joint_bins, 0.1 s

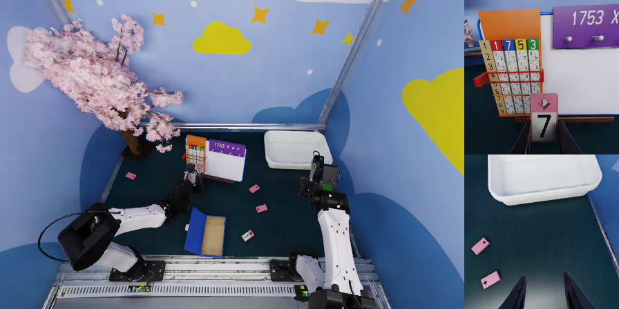R joints -10 55 55 -49 1 1, 266 -357 213, 65 -13 -75, -21 -98 -1, 38. L joints -42 85 32 35 -28 -7, 354 95 151, 94 -21 -27, -23 -97 -3, 27. Camera -135 -51 894, 63 -1 -78, 0 -100 1

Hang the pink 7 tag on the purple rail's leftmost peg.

128 128 128 128 128 128 103 129 144 137 144 132 132 0
